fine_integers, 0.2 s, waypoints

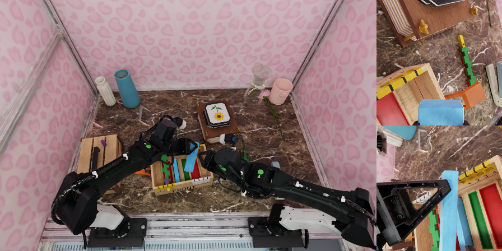R 204 -31 217, 63 53 -57, -4 -70 -71, 40. L 275 16 169, 35 -69 -64, -28 -73 63, 34. Camera -136 20 940, 55 1 -83, -1 -100 -2
20413,-3129,21663,-22535,3809,-7792,3974,27545,1570,16851,23232,-1693,5652,3356

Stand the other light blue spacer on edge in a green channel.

20494,-3035,21621,-22481,3883,-7875,3968,27792,566,19682,22072,-2318,6400,0
